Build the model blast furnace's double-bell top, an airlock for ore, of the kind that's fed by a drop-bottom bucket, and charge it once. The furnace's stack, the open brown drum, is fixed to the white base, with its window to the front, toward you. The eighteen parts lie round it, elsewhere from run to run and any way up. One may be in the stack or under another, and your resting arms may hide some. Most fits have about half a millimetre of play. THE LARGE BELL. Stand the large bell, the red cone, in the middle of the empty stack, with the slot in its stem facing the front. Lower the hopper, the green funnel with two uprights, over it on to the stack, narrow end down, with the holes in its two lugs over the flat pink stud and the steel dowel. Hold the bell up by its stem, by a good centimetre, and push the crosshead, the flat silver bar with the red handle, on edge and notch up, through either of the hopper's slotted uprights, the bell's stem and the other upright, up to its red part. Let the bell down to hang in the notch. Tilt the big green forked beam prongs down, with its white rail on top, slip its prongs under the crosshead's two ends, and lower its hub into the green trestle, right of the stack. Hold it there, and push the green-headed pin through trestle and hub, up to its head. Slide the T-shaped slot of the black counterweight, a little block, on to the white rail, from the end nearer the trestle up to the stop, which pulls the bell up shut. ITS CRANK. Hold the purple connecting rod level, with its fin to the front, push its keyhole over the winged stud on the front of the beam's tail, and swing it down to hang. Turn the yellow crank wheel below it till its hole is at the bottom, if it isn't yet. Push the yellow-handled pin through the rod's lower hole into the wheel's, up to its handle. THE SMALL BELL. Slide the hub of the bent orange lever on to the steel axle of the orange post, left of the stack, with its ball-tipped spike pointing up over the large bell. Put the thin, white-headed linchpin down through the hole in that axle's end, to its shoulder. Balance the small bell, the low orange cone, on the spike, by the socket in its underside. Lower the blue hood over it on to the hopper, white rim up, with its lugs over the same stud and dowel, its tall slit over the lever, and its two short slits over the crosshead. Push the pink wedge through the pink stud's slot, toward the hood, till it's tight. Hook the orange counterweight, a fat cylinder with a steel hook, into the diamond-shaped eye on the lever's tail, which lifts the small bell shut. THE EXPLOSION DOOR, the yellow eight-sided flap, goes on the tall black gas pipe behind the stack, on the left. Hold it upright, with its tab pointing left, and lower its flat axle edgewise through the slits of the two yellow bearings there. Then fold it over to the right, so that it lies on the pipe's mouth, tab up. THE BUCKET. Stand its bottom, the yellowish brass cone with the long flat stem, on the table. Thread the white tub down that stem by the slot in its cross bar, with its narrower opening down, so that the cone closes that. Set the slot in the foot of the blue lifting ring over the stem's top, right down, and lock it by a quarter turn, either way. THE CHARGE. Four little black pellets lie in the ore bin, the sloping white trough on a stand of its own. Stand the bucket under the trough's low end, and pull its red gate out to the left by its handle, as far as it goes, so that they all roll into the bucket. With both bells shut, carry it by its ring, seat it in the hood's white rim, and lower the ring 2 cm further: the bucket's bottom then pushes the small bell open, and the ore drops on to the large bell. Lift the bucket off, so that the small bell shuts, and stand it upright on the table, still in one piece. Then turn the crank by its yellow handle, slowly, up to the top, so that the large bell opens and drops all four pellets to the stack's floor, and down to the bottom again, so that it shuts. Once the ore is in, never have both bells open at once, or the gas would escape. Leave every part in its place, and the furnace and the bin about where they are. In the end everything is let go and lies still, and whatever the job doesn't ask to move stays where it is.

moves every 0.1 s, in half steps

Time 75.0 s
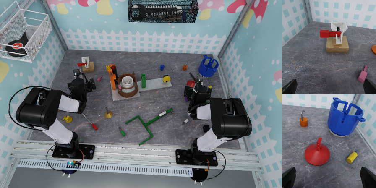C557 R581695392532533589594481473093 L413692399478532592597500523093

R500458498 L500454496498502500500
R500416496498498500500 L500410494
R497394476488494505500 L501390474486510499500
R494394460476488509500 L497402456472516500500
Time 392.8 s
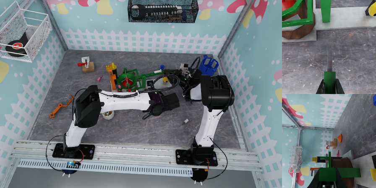C557 R535678410425509565512599501016 L512687361494575565599497513014

L483446591513488509490
L488462563511494509490
L489478557508496508490
L493488552506498508490
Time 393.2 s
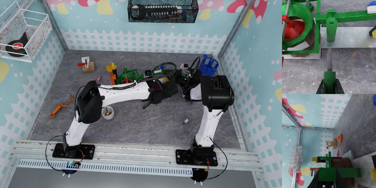C557 R535678410425509565512599501016 L509683372488573567598499518014

L499490544506498504490
L502496542508498502490
L504502536508500500490
L508504532508500500490
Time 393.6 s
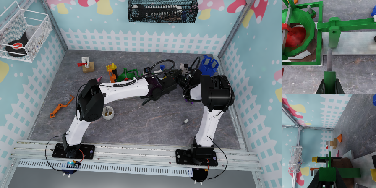C557 R535678410425509565512599501016 L507684377486573567598501519014

L508508528506500500490
L505512524
L503512522
L503512520
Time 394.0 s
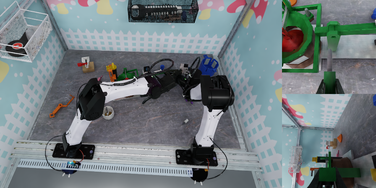C557 R535678410425509565512599501016 L507685380486572568598501520014

L503510520
L505510518
L505510516
L505508512
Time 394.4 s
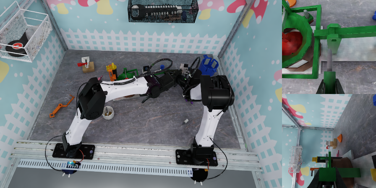C557 R535678410425509565512599501016 L506686382486572568598501520014

L506506508
L506504508
L506504506
L506504506
L506504506
L506504506
L506504506
L506502506
L506502506
L506502506
L506502506
L506502506
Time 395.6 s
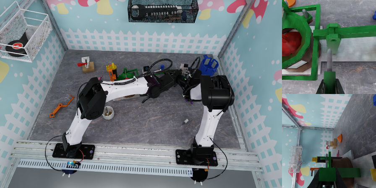C557 R535678410425509565512599501016 L506687382486572568598501519014

L504500506
L504496506
L504492504
L504490504
L502492504
R506500502 L502490504
R512498501 L502492504
R512498501 L502490504
R508498502 L502492504
R508498502 L502492504
R508498502 L502492504
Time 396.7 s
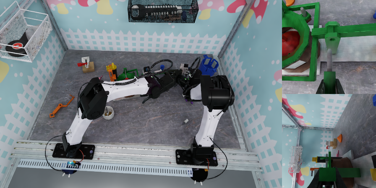C557 R535678410425509565512599501016 L507688383486572568598502519015

R506498502 L502492504
R504498502 L502492504
L502492504
L502492502
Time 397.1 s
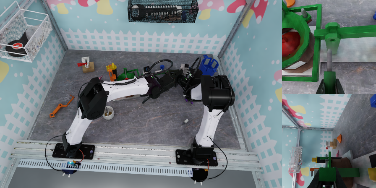C557 R536679410425509565512599500016 L507688383485572568598502519015

L504492502
L504494502
R500496502 L504494502
R498496502 L502496500
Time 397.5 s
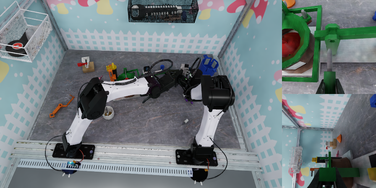C557 R536678410425509565512599500016 L507688383485571569598501519015

L502496500
L502496500
L502496500
L502496500
L502496500
L502496500
L502496500
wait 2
L502506498500502498490
L504512498498502496490
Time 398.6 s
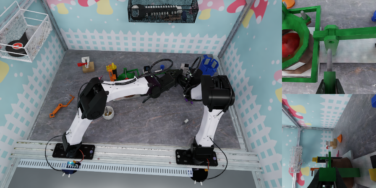C557 R536678410425509565512599500016 L507687383486571569598500519015

L504514498
L500514496
L498516494
L496516494494502500490
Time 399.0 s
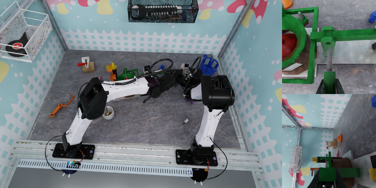C557 R536678410425509565512599500016 L508687384487571570598498519015

L496516492494502502490
L496516492494502502490
L496516492494502502490
L496516492494502502490
L496516492494502502490
L496514492
L498512494
